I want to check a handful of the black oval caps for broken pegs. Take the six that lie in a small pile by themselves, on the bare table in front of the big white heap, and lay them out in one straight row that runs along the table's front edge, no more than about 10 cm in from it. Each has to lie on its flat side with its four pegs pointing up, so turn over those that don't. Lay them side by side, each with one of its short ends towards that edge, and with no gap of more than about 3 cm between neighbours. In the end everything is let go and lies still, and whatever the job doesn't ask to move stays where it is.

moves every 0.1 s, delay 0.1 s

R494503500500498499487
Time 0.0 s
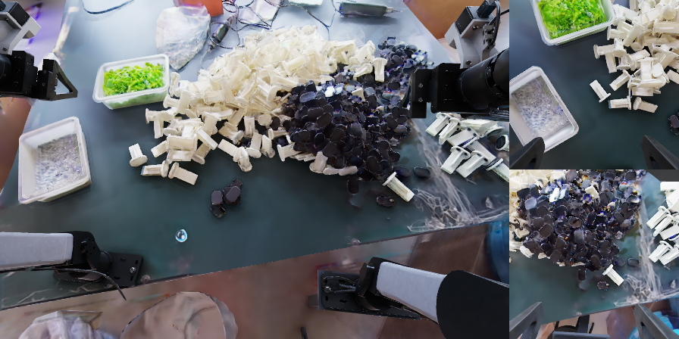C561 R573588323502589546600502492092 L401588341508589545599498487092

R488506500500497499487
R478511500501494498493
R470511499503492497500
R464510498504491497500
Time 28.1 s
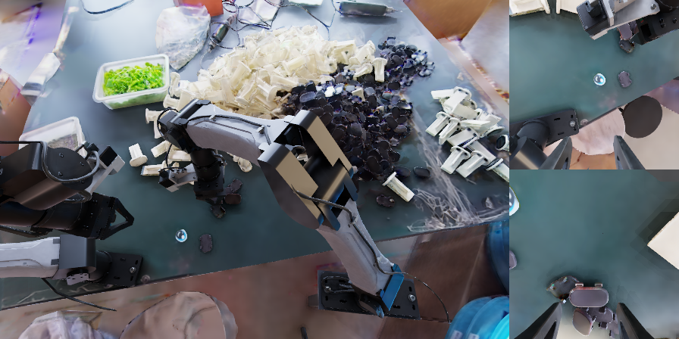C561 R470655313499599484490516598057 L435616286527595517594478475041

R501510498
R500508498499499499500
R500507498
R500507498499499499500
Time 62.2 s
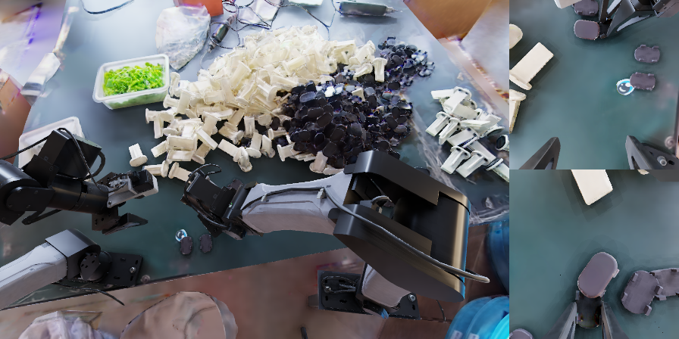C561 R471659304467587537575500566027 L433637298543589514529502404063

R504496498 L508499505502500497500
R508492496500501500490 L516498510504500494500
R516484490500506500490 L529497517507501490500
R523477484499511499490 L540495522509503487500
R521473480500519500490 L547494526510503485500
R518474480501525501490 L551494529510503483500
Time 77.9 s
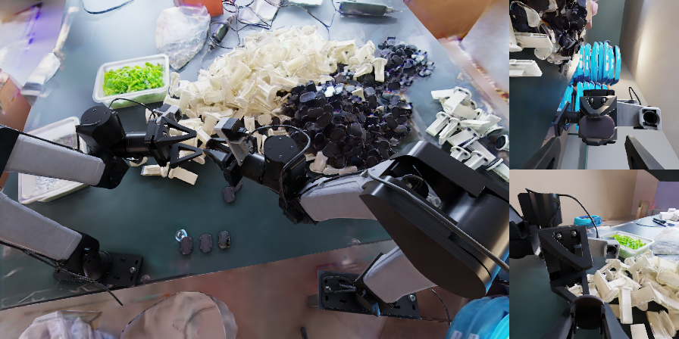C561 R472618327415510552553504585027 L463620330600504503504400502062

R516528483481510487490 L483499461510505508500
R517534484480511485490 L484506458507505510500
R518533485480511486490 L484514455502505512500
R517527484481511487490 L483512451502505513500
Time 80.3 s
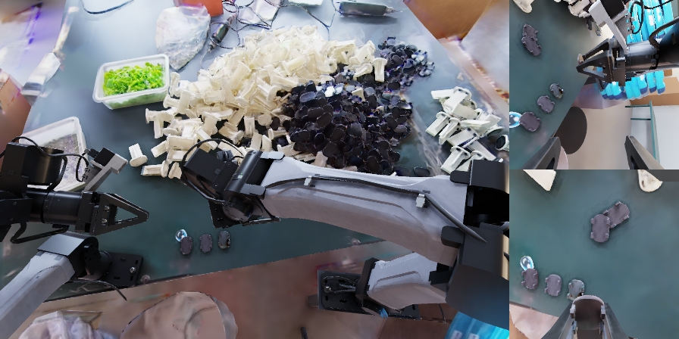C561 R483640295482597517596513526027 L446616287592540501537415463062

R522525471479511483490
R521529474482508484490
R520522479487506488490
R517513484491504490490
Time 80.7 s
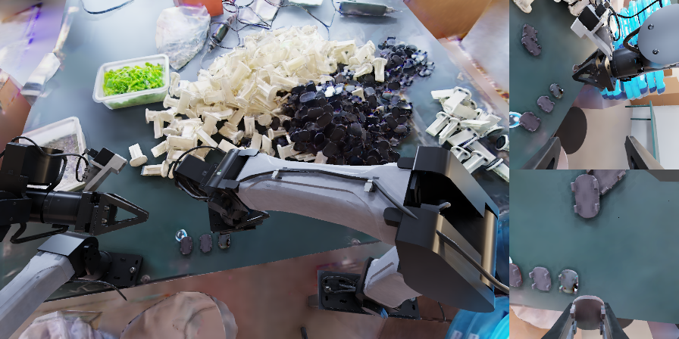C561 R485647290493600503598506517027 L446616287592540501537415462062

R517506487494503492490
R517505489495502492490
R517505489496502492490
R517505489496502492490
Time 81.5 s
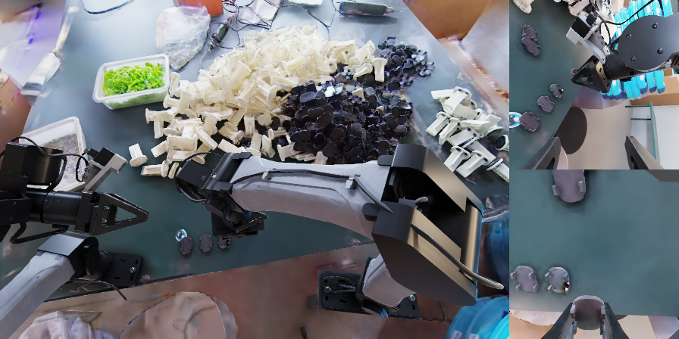C561 R487650288498600499599502514027 L446616287592540501537415462062

R498516498
R495516499
R497513499
R497512499
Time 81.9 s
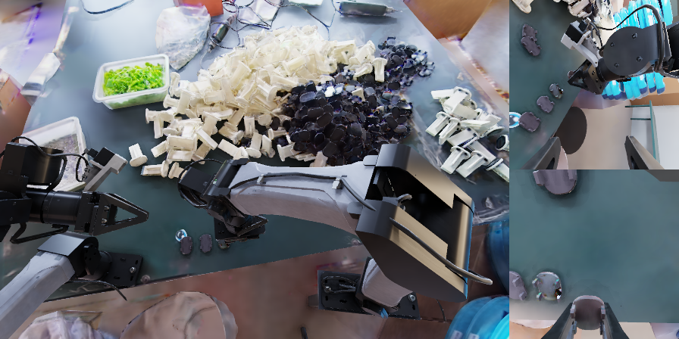C561 R488654287499600498599501514027 L446616287592539501537415462062

R497511499500500501490
R497513499
R498513498
R499512498500500500490
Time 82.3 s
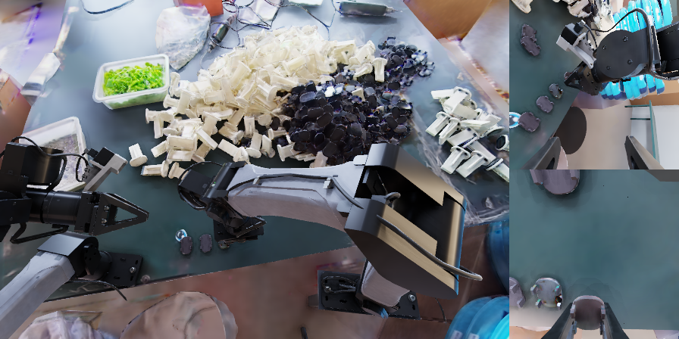C561 R487657287499600498599501514027 L446616287592539501537415462062

R499509498
R499507499
R500505499
R500505499
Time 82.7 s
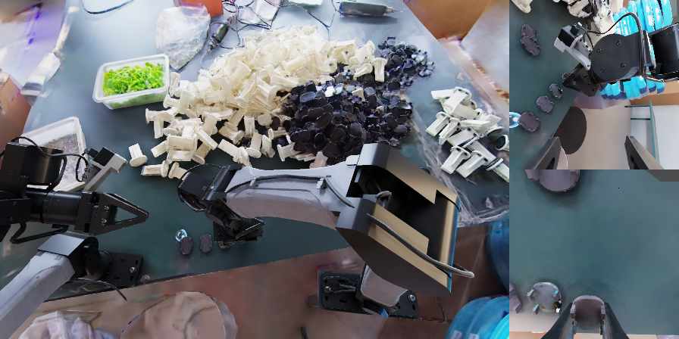C561 R487658287499600498599501514027 L446616287592539501537415462062

R500505499
R500504499
R500502500
hold
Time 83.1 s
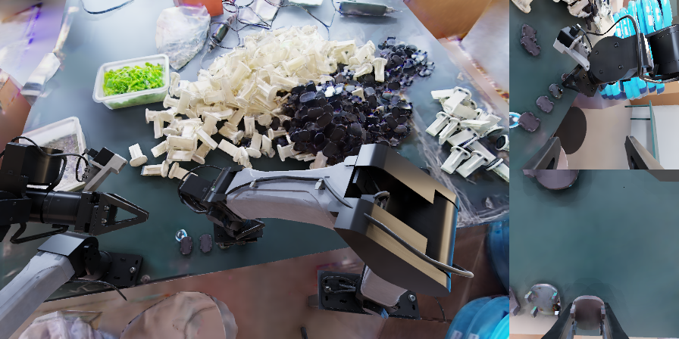C561 R487659286499600498599501514027 L446616287592539501537415462062

hold
hold
R501500500500500499515
R501500500500500499515
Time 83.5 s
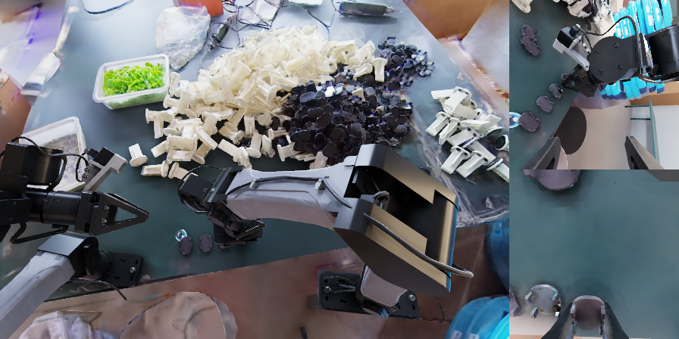C561 R487659286499600498599501514030 L446616287592539501537415462062

R501500500500500499511
hold
hold
hold
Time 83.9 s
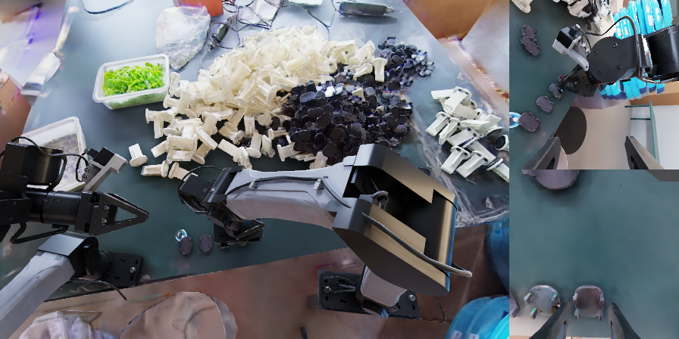C561 R487659286499600498599501514041 L446616287592539501537415462062

R498493500501500502500
R497487501502500505500
R493475505505499508500
R490464510508499512500
R485456527515497512500
R482455542521496510500
R480461553524495507516
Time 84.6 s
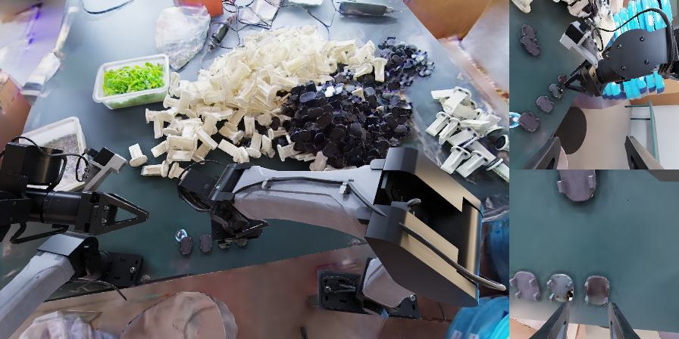C561 R483651289491599505598508515041 L446616287592539501537415462062

R481465557525494504516
R484471556523495503509
R486477554522496501500
R487484550519496499500
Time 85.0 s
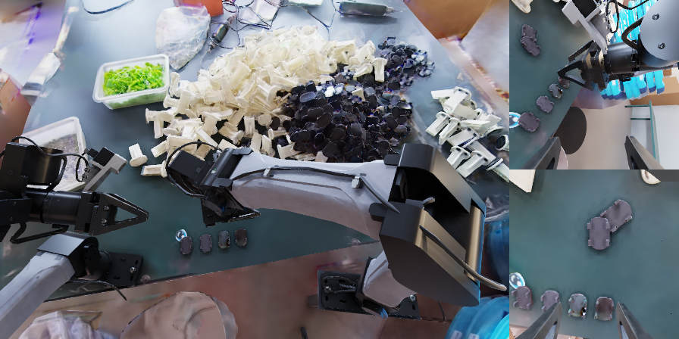C561 R479645301488597522598507521056 L446616287592539501537415462062

R488487546518497499500
R489487538515498500500
R492491531512498500500
R493495526509499500500
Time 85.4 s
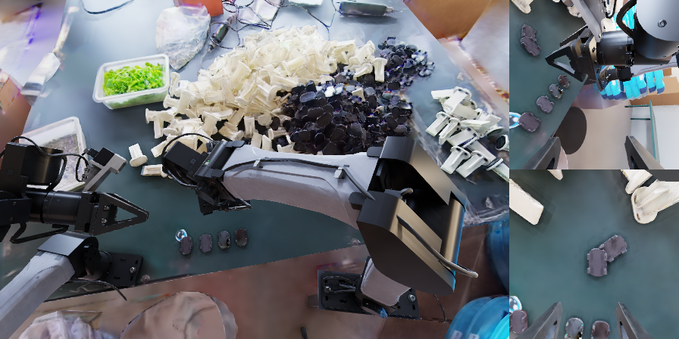C561 R478645308491595530597502524056 L446616287592539501537415462062

R494499524507499499500
R494499523507499499500
R493495522507500501500
R494494520507500501500
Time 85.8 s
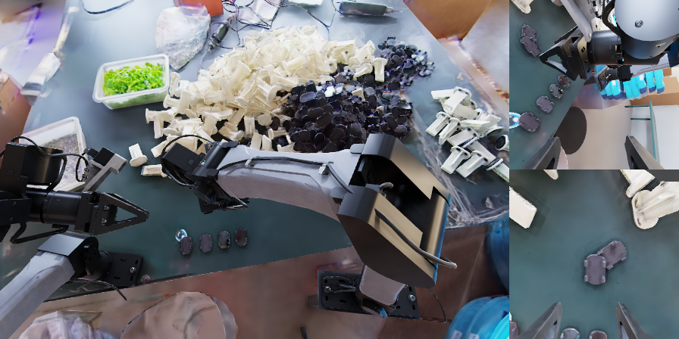C561 R478649309494595530597498525056 L446616287592539501537415462062

R494494519506500501500
R494497519506500501500
R495496518505500501500
R495493518506500502500
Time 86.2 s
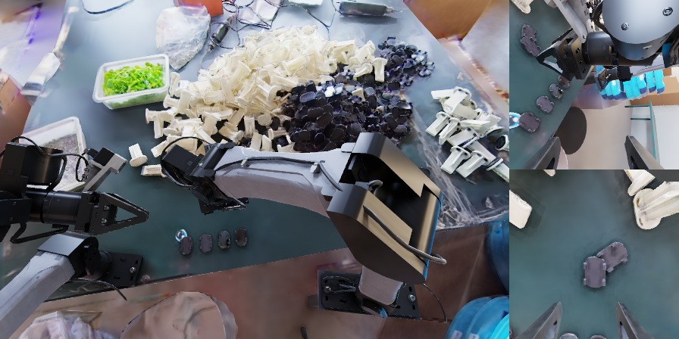C561 R478650309496596529597497525056 L446616287592539501537415462062

R495491518506500502500
R495490518506500502500
R495490518506500502500
R495490518506500502500
R495491515506500502500
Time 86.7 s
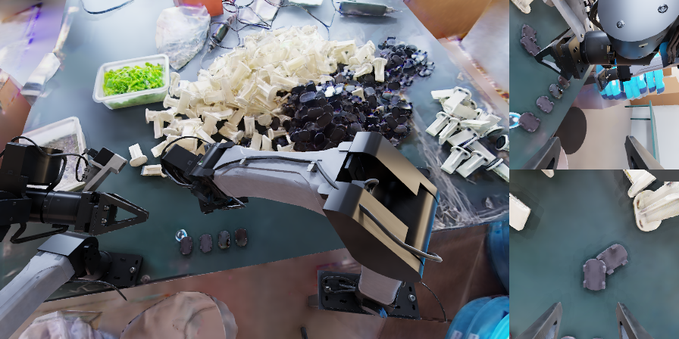C561 R477650312495595531597497524056 L446616287592539501537415462062

R497494510504499501500
R498497504
R499498502
hold
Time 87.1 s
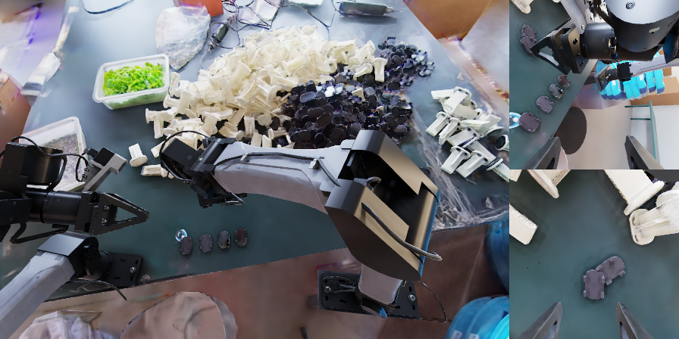C561 R476648314495594534597496525056 L446616287592539501537415462062

hold
hold
hold
R502505496498501497485
R505509493496501494485
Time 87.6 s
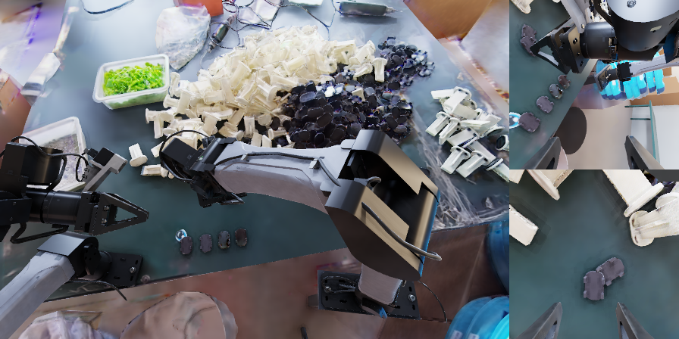C561 R476648314494594535597496525050 L446616287592539501537415462062

R506515491494501492491
R508519489493501490500
R509520489494501491500
R508518491495501493500
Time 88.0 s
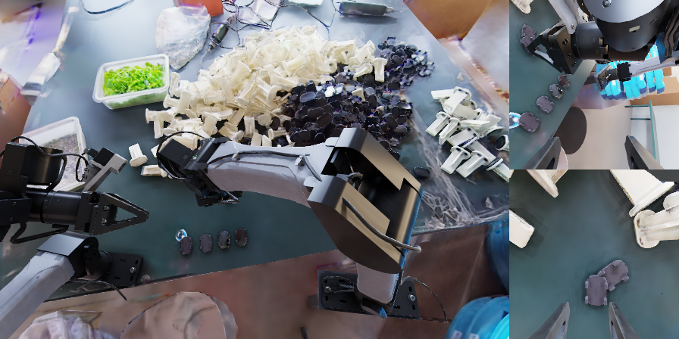C561 R475652315499595532596492526042 L446616287592539501537415462062

R507513491496501495500
R507512493497501496500
R506512494497501497500
R506512494498501498500
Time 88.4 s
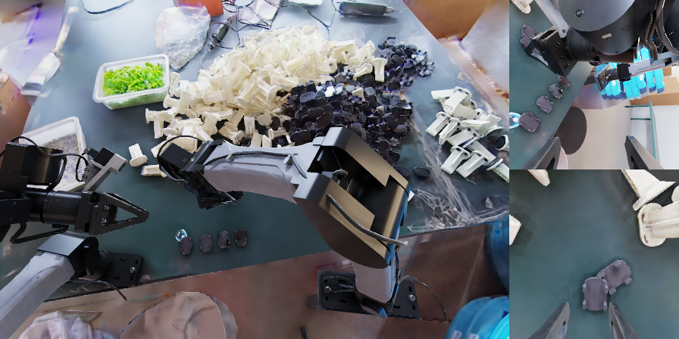C561 R476655314501595531596491526042 L446616287592539501537415462062

R507513495498501498500
R508514495497501497500
R509515494497501497500
R511516494497501496500
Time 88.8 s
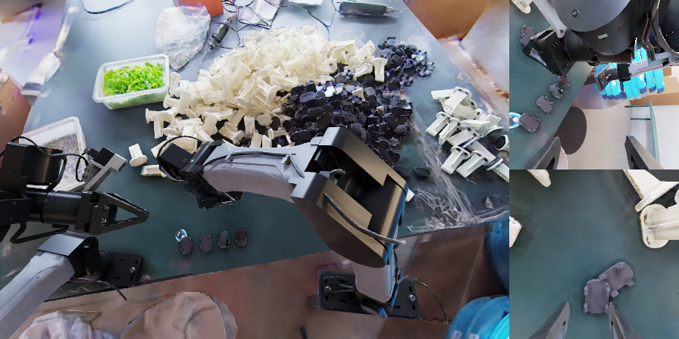C561 R476656315501595531596491525042 L446616287592539501537415462062

R510514494497501497500
R510513493497501496500
R510513493497501496500
R510512492497501496500
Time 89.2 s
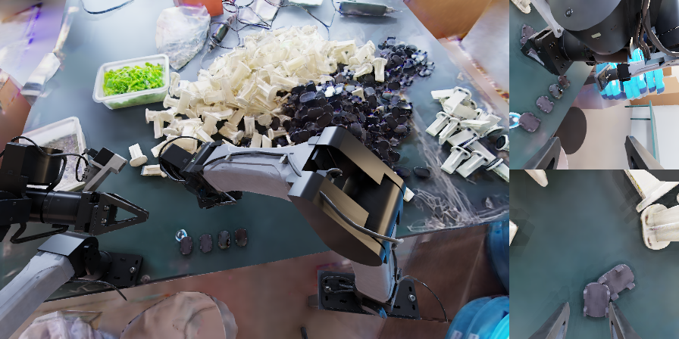C561 R476656315501595531596491525042 L446616287592539501537415462062

R510511492497501497500
R510510492497501497500
R509509493497501497500
R505505495
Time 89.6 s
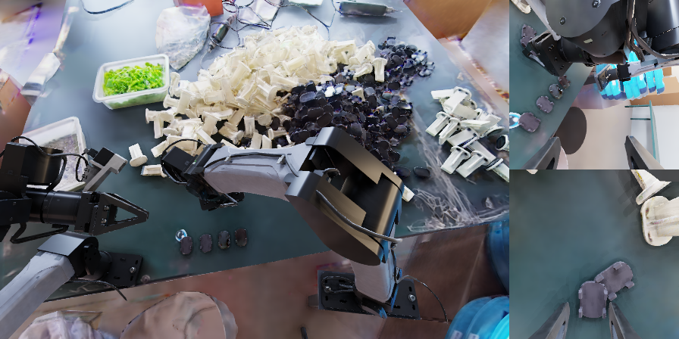C561 R477658314503595530596489525042 L446616287592539501537415462062

R503503497
R502503497
R501502498
R501502498
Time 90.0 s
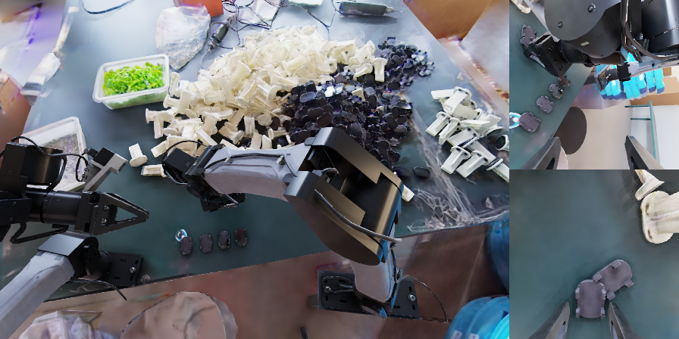C561 R478659314504596529596489525042 L446616287592539501537415462062

hold
hold
hold
hold
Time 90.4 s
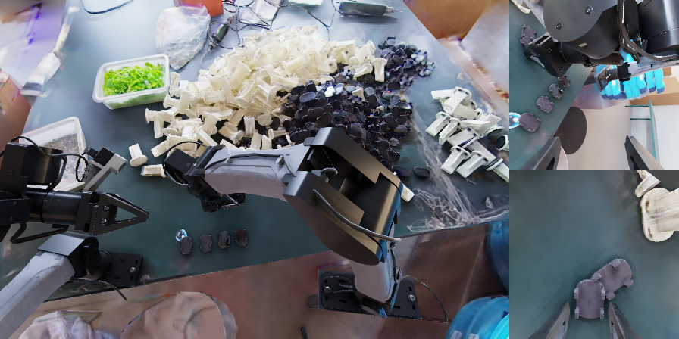C561 R478659314504596529596489525042 L446616287592539501537415462062

R500500499500500500478
R500499500500500500478
R500499500500500500488
R500499500500500500492
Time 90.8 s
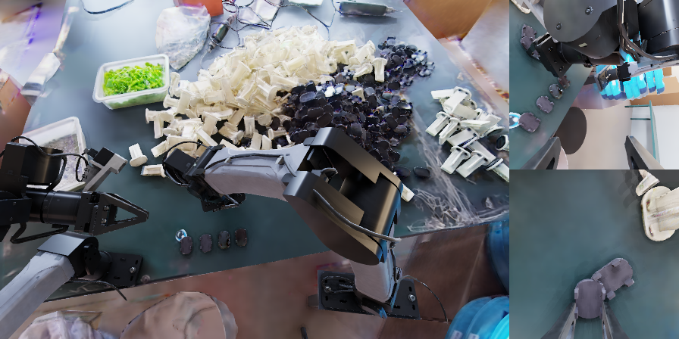C561 R478659313504596529596489525027 L446616287592539501537415462062

R500499500500500500492
R500499500500500500492
R501494498
R503489495
R507481488499501500490
R511473481
R518469472497502503490
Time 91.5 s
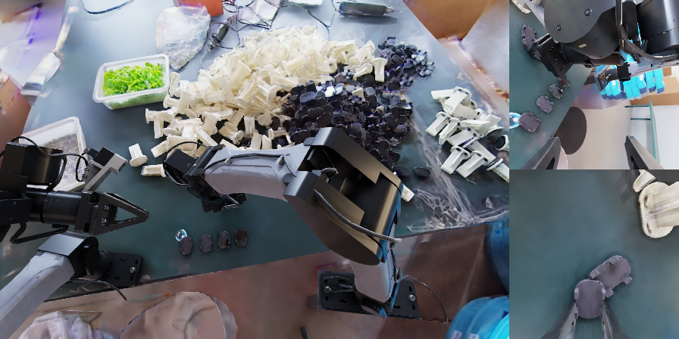C561 R480658312506596527597488523027 L446616287592539501537415462062

R524468466497503505490
R522474467496503505490
R523479466496503505490
R524483465495503505490
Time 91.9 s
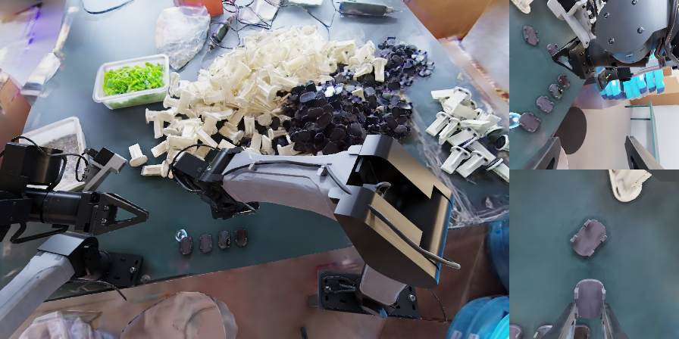C561 R487652304503597524598493519027 L446616287592539501537415462062

R522486469496503505490
R521486469496503506490
R520488469496503506490
R515490474497502505490
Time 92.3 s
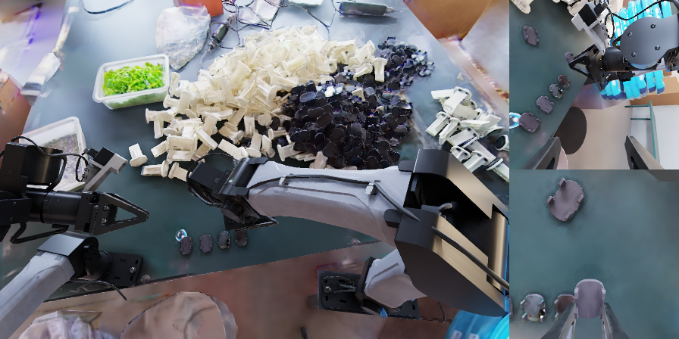C561 R495650295500598520599497515027 L446616287592539501537415462062

R510496477498502505490
R507503480498501505490
R505504484499500504490
R496505491500500506490
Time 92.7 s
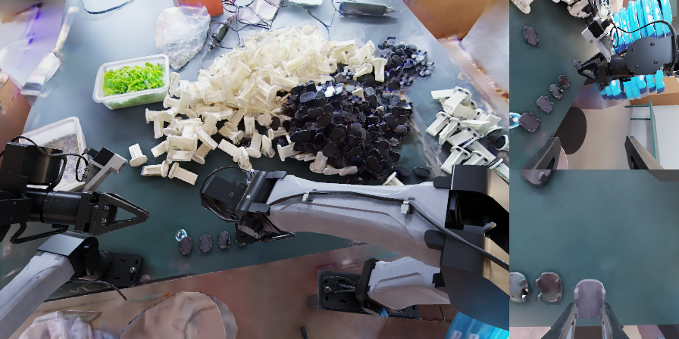C561 R501652288501599515599496513027 L446616287592539501537415462062

R488504498502499507490
R487506499502499506490
R488504499502498505490
R489505499502498504490
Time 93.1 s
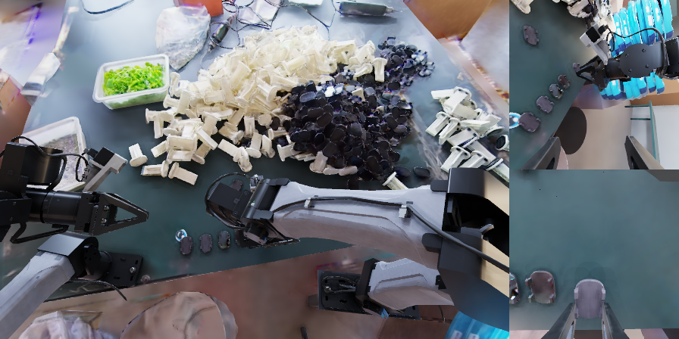C561 R500654288498599516599500512027 L446616287592539501537415462062

R491507498501498503490
R491508498501498503490
R492507498501499503490
R492506497501499502490
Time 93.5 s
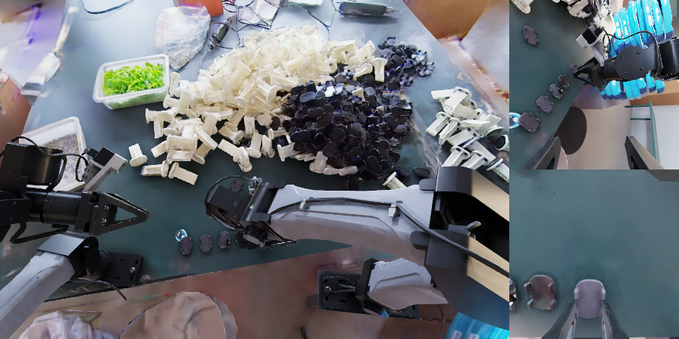C561 R499657288498599516599500513027 L446616287592539501537415462062

R492506497
R493504497
R494502498
R494500499501498502490
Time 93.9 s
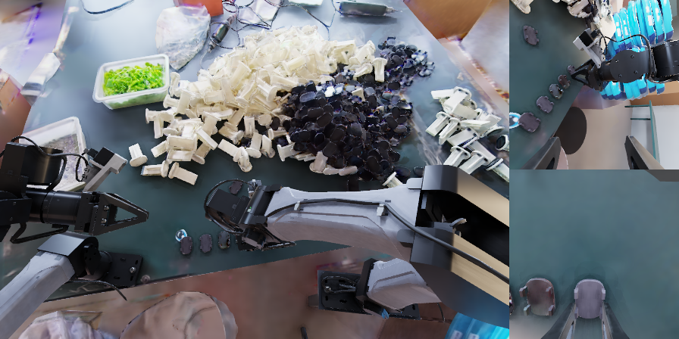C561 R499659287498599516599500512027 L446616287592539501537415462062

R494499499501498502490
R494499498
R494499498501498502490
R495499499
R497499500
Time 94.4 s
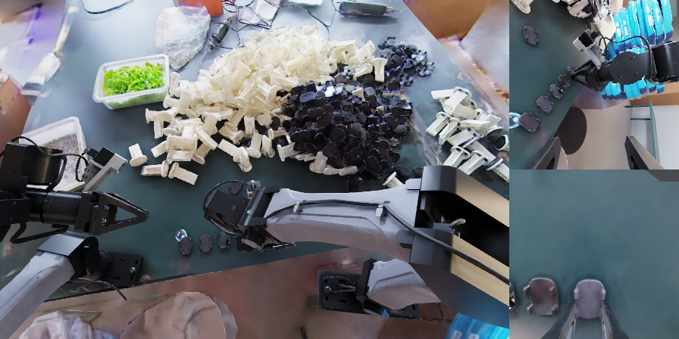C561 R498659287497599517599501513027 L446616287592539501537415462062

hold
hold
hold
hold
R500499500500499500515
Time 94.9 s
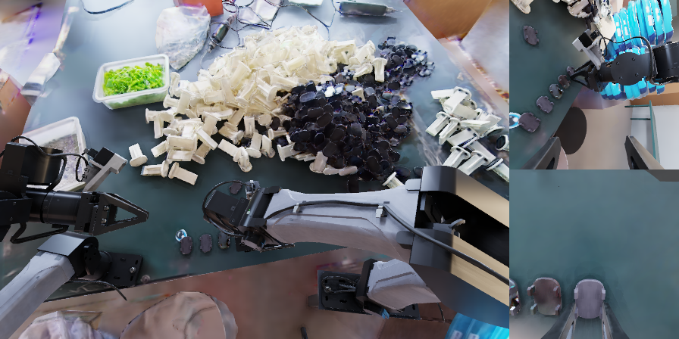C561 R497659287496598517599501513027 L446616287592539501537415462062

R500499500500499500515
R500499500500500500511
hold
hold
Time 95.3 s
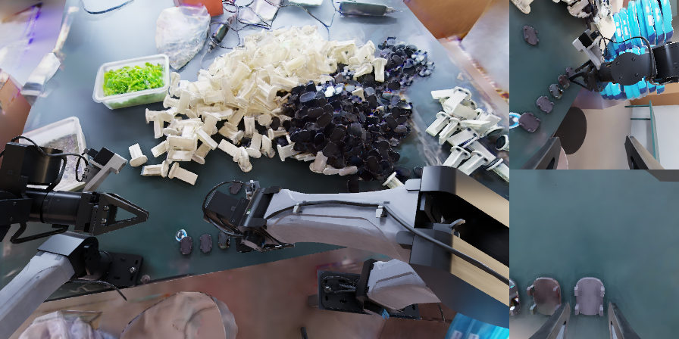C561 R497659287496598517599501513041 L446616287592539501537415462062

hold
R498494500501500503500
R496488501502500505500
R496475503504497510500
R496464506506494513500
R512461511507487513500
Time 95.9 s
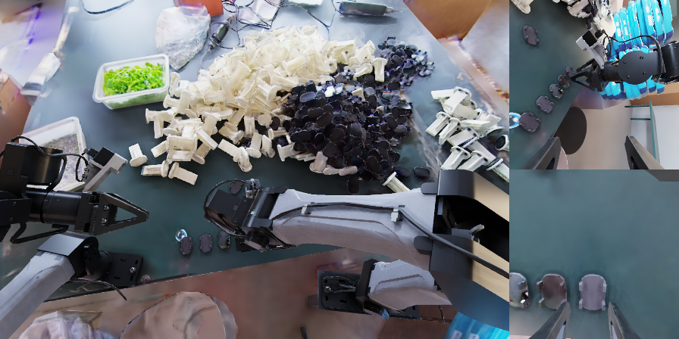C561 R496653287488597520598508515041 L446616287592539501537415462062

R526464516508480510500
R539474519508479505500
R537481516507478501500
R531488510505479498500
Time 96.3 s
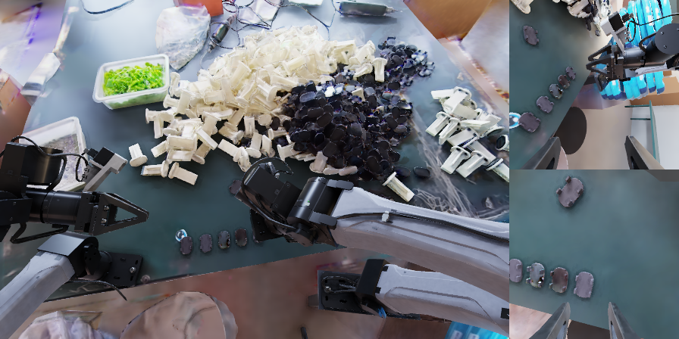C561 R506643293475593527594517530041 L446616287592539501537415462062

R525492506503481498500
R516496502502485498500
R513496501501489499500
R511496502501492500500
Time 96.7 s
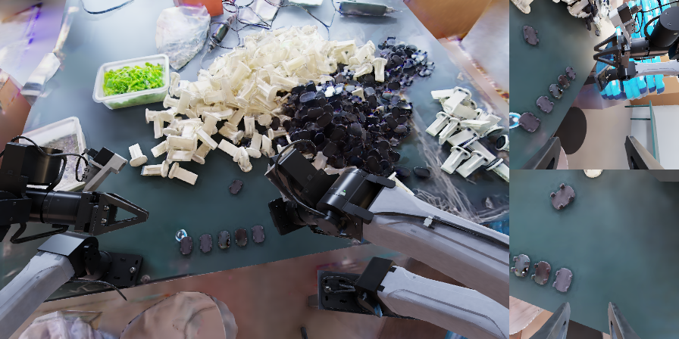C561 R512640295473592527589514543041 L446616287592539501537415462062

R512495504501495501500
R511495504501496501500
R509495503501496501500
R508496503501496501500
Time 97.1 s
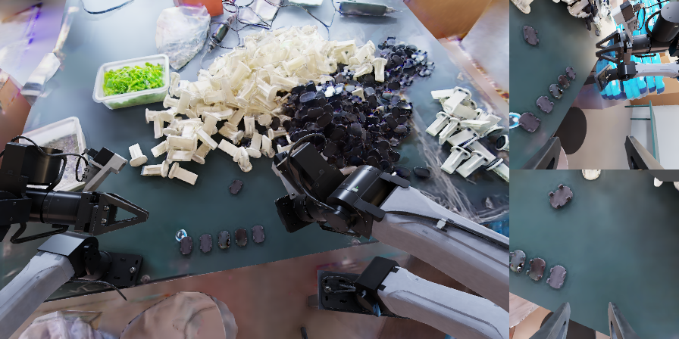C561 R515639297472592527588513545041 L446616287592539501537415462062

R508495503501496502500
R507496503501497502500
R505497501501497502500
R503498499
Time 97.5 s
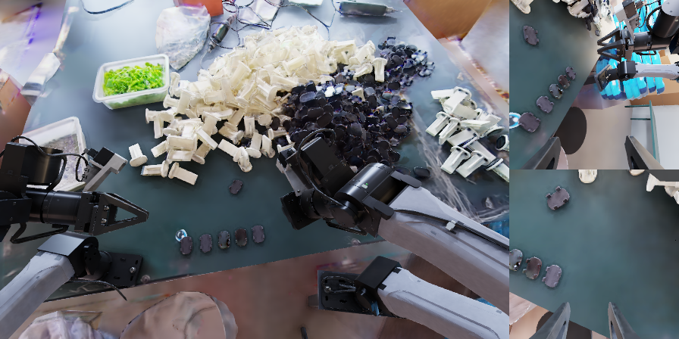C561 R517638298471591528587513547041 L446616287592539501537415462062

R502499499
R501498500
hold
hold
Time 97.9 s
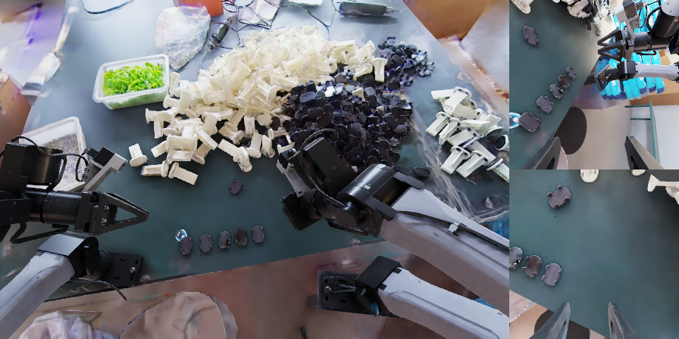C561 R517638298470591528586513549041 L446616287592539501537415462062

hold
hold
hold
hold
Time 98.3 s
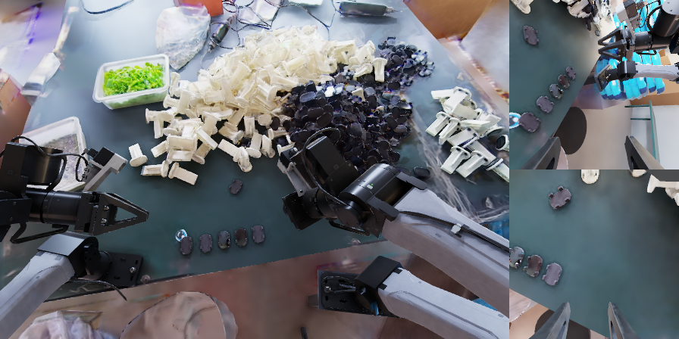C561 R517638298469591528586514549041 L446616287592539501537415462062

hold
R495500505500507500516
R489500510501513501516
R480500517502520502509
